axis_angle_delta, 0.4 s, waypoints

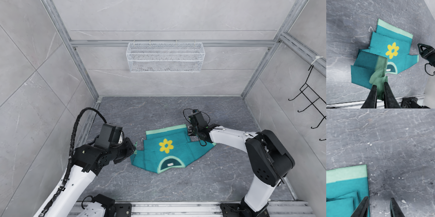R 417 -124 56, 63 2 -78, 4 -100 1, 30. L 223 198 192, 45 -34 -82, 34 -79 51, 11. Camera -47 64 799, 64 0 -77, 0 -100 0

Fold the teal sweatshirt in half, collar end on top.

right position: 0.0 0.0 0.0; gripper: 3.0
left position: -2.1 7.5 -4.6; rotation: -0.73 -0.28 -0.63 11.1; gripper: 0.0
